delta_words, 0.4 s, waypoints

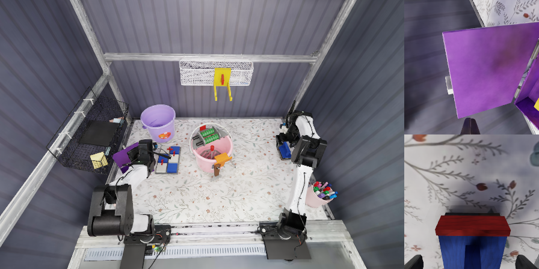R 517 830 609, -1 100 -4, 100 1 4, 82. L -362 725 476, -72 44 53, 28 89 -36, 0. Camera 878, 1 76 64, 100 -1 0

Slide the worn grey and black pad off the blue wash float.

R right 2 down 27 away 6 tipaway 2 open 1 L right 0 tipaway 0
